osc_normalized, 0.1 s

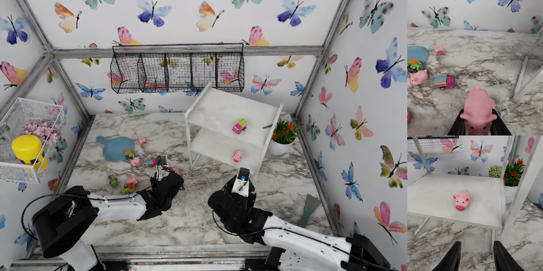R 250 -198 192, 92 -26 -29, -27 -96 1, 38. L 340 83 111, 91 6 -40, 7 -100 2, 25. Camera -122 -61 893, 63 -1 -77, -1 -100 0

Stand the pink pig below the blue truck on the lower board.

[-0.034, -0.028, -0.011, -0.001, 0.016, 0.062, 0.15, -0.016, -0.061, 0.036, 0.000, -0.008, -0.071, 0.55]
